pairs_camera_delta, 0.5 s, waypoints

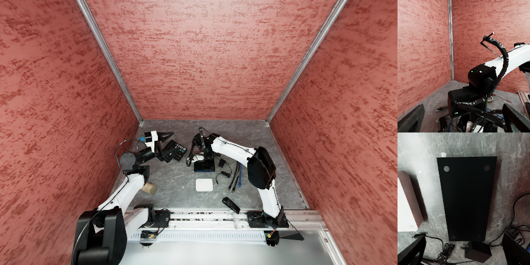R 55 196 779, 0 63 77, 1 -77 63, 90. L -114 42 561, 90 -43 10, 40 70 -59, 92. Camera 800, 1 -64 -77

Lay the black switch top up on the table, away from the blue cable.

R: position x=+4 y=-1 z=+6 rotation rx=-0.9 ry=+0.4 rz=-0.9 grip=+2 | L: position x=+0 y=+0 z=+0 rotation rx=+0.2 ry=+0.1 rz=+0.4
